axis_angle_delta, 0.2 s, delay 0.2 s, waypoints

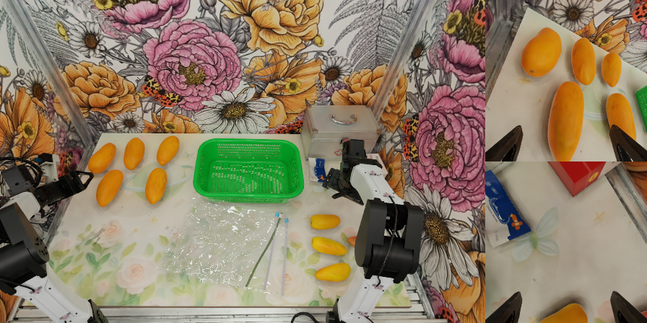R 406 -397 95, 34 -20 -92, -54 -84 -2, 89. L 438 470 122, 80 -27 -53, 2 -87 49, 89. Camera -136 -47 878, 65 -2 -76, -1 -100 1

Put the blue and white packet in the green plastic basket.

right position: 7.0 2.9 0.0; rotation: -0.16 -0.57 0.80 25.9; gripper: 9.0
left position: 0.0 0.0 0.0; rotation: 0.75 -0.28 -0.60 0.8; gripper: 8.8
